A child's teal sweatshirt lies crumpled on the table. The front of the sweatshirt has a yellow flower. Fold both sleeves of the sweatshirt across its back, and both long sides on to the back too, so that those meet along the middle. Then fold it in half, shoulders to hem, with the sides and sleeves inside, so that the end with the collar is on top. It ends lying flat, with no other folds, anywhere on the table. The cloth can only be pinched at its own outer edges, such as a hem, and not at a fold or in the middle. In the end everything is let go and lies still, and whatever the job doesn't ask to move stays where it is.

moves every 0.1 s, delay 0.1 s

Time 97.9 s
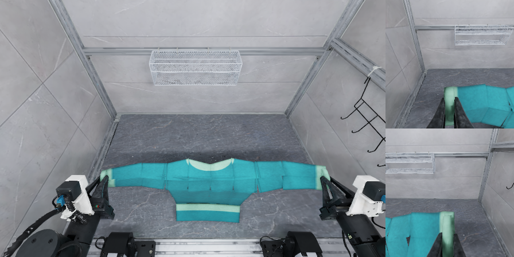C550 R590609294498510600600501502012 L438609294501509600600500499011

R501470494504500499490 L500472493503500501490
R502461493504501499490 L500463491504500501490
R503464494503501499490 L501466492503500501490
R503472496 L501473494
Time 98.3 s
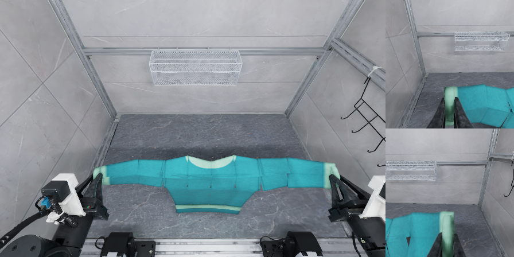C550 R589599291497504600600500503012 L438599292501505600600500499011

R503489499 L501490498
R503499501 L502500500
R503504503 L502505501
R503504503 L502505500
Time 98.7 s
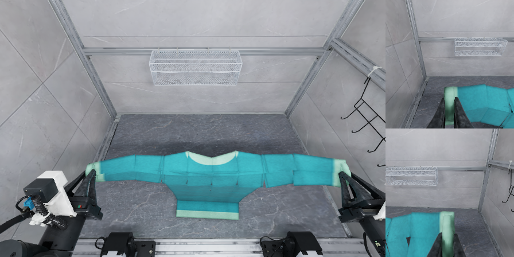C550 R589593290496503600600500504012 L438593291500504600600500500011

R503502503 L501503500
R503502503 L501503501
R503501503 L501502501
R502501502
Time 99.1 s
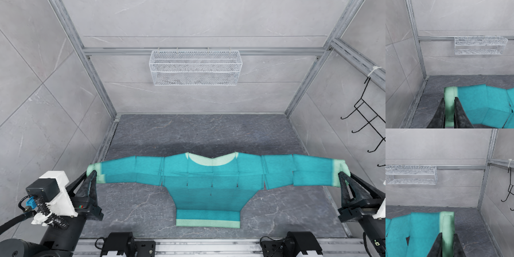C550 R590594290497504600600500503012 L438594291500505600600500500011

hold
hold
hold
hold
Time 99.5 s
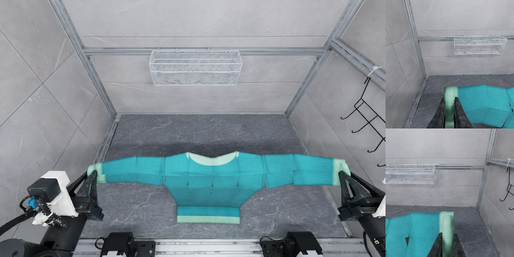C550 R590594291498504600600500502012 L439594291501505600600501499011

hold
hold
hold
hold
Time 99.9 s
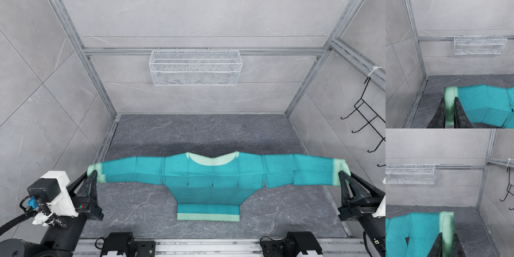C550 R590594291498504600600500502012 L439594291501505600600501499011

hold
hold
hold
hold
